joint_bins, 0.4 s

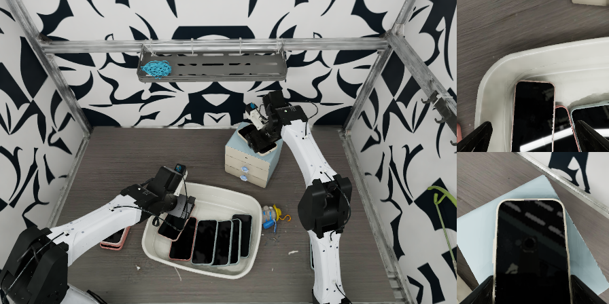R joints 14 129 133 -64 -6 -18, 526 -157 189, 43 22 -88, 54 -84 6, 74. L joints -34 90 61 -31 -9 -11, 334 119 110, 48 -14 -86, -33 -94 -4, 90. Camera -95 -42 910, 62 -1 -78, -1 -100 0

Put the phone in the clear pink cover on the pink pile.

128 125 112 141 127 128 96 128 133 123 137 129 128 255
